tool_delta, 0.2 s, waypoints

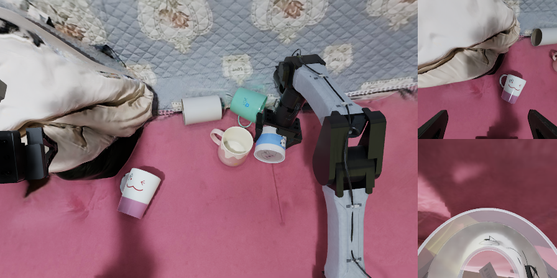R 177 717 298, -22 89 -40, 96 13 -26, 81. L -290 389 150, -2 88 48, 100 -1 6, 92. Camera 744, 0 92 40, 100 0 0

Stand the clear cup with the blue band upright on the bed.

R482504459502500498495 L500500500
